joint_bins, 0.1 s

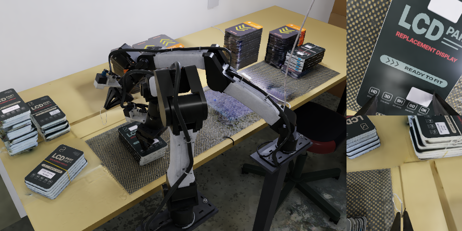R joints 32 151 141 -43 -32 -40, 492 179 101, 16 73 -67, 99 -15 7, 2. L joints -22 88 53 -46 -8 -43, 273 143 64, 22 7 -97, 36 -93 1, 66. Camera -434 589 816, 63 -48 -61, -61 -79 -1

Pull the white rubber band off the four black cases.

131 129 127 140 130 138 0 128 129 129 127 128 128 183
